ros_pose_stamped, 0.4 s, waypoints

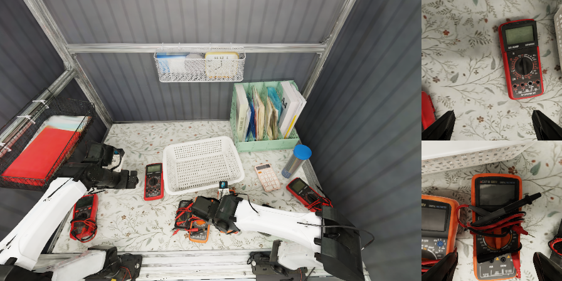R 162 -119 86, 40 -12 -91, -3 -99 12, 87. L 272 288 150, 35 -1 -93, -1 -100 1, 87. Camera -52 -58 798, 63 -1 -77, -2 -100 0
right_pose: {position: {x: 0.1620, y: -0.1190, z: 0.0862}, orientation: {x: 0.977, y: -0.003, z: 0.205, w: 0.060}}
right_gripper: {position: 0.0868}
left_pose: {position: {x: 0.2718, y: 0.2877, z: 0.1497}, orientation: {x: 0.984, y: -0.003, z: 0.180, w: 0.003}}
left_gripper: {position: 0.0868}

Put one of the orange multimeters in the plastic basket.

right_pose: {position: {x: 0.1597, y: -0.1238, z: 0.0755}, orientation: {x: 0.977, y: -0.006, z: 0.200, w: 0.071}}
left_pose: {position: {x: 0.2660, y: 0.2888, z: 0.1485}, orientation: {x: 0.986, y: 0.001, z: 0.166, w: 0.002}}
